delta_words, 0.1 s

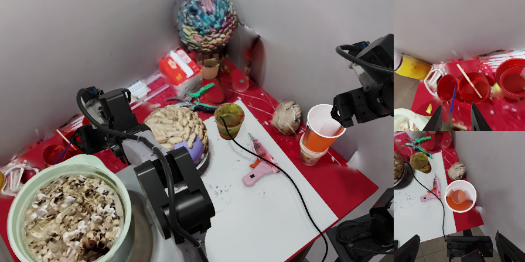R 322 817 567, -18 88 44, 94 1 35, 92. L -282 1010 612, -76 57 31, 62 49 61, 32. Camera 1138, 0 85 53, 100 0 0

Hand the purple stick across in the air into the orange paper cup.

L left 4 tipright 1 close 5
